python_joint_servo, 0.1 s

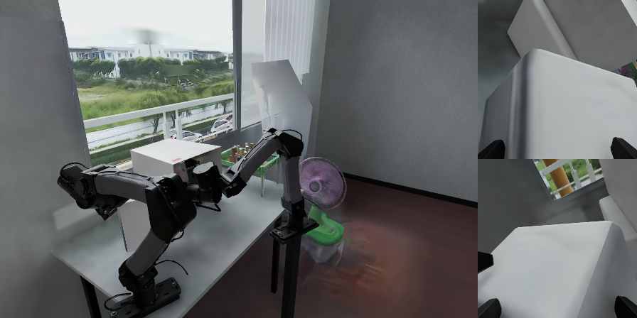R joints 83 99 63 21 54 39, 187 133 249, 87 46 -16, 35 -82 -45, 91. L joints 29 53 52 -61 58 15, 227 277 249, 62 -62 -48, -27 -75 61, 86. Camera -658 444 705, 76 -54 -36, -58 -81 0
right.servo_j([1.454, 1.729, 1.105, 0.374, 0.950, 0.681])
right.gripper.move(0.091)
left.servo_j([0.498, 0.919, 0.904, -1.072, 1.006, 0.259])
left.gripper.move(0.086)

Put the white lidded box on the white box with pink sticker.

right.servo_j([1.512, 1.643, 1.259, 0.148, 1.026, 0.753])
left.servo_j([0.499, 0.970, 1.110, -1.336, 1.187, 0.382])
left.gripper.move(0.085)
